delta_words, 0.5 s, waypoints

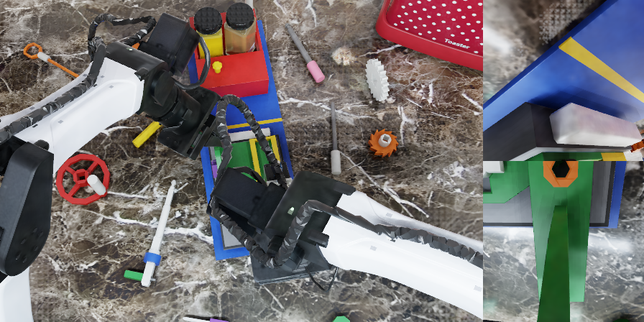R 56 760 144, 0 100 2, 99 0 16, 7. L -38 806 341, 54 83 -9, 51 -24 83, 0. Camera 853, -1 93 36, 100 1 0

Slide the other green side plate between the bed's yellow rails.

R right 4 down 10 away 4 tipnear 1 tipright 2 close 7 L left 8 down 10 near 12 tipnear 4 tipleft 3
